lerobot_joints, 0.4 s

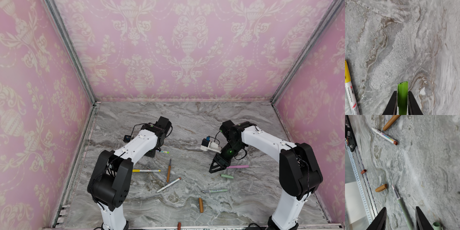R joints 21 109 77 -67 -40 -37, 252 -89 85, -34 56 -76, 71 -38 -60, 37. L joints -25 104 75 -52 -27 -104, 362 220 82, 32 36 -88, 94 -19 27, 13. Camera -93 111 891, 63 -3 -78, -2 -100 2
{"right_j1.pos": 21.5, "right_j2.pos": 108.6, "right_j3.pos": 77.1, "right_j4.pos": -66.6, "right_j5.pos": -40.0, "right_j6.pos": -37.3, "right_grip.pos": 40, "left_j1.pos": -25.2, "left_j2.pos": 104.2, "left_j3.pos": 75.4, "left_j4.pos": -51.8, "left_j5.pos": -27.3, "left_j6.pos": -104.1, "left_grip.pos": 15}

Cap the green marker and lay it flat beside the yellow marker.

{"right_j1.pos": 24.1, "right_j2.pos": 103.7, "right_j3.pos": 75.0, "right_j4.pos": -65.6, "right_j5.pos": -17.2, "right_j6.pos": -44.4, "right_grip.pos": 41, "left_j1.pos": -17.2, "left_j2.pos": 112.0, "left_j3.pos": 80.0, "left_j4.pos": -64.7, "left_j5.pos": -22.9, "left_j6.pos": -107.3, "left_grip.pos": 7}
